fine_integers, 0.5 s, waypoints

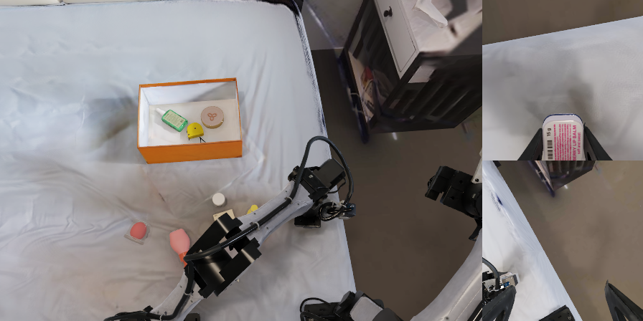R 220 -410 316, 41 -23 -88, -49 -87 0, 92. L 254 -177 36, -9 -23 -97, -98 18 5, 37. Camera 49 26 954, 39 -3 -92, -7 -100 0
21990,-40959,31580,28390,-7465,7101,9180,25440,-17694,3625,18729,-22395,1770,3689

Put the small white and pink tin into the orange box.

21989,-40936,31576,28396,-7462,7102,9180,29821,-10791,17323,23752,-17899,2340,0
